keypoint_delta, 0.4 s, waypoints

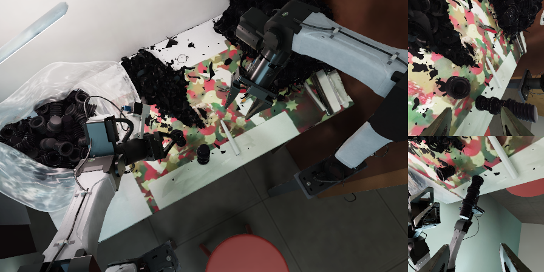R 85 618 255, -45 71 -54, 89 32 -33, 59. L -100 698 204, 66 59 46, 72 -67 -17, 58. Camera 798, 0 96 29, 100 0 0

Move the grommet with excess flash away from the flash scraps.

R500500499503502501495499504 L493529491504502495491483532
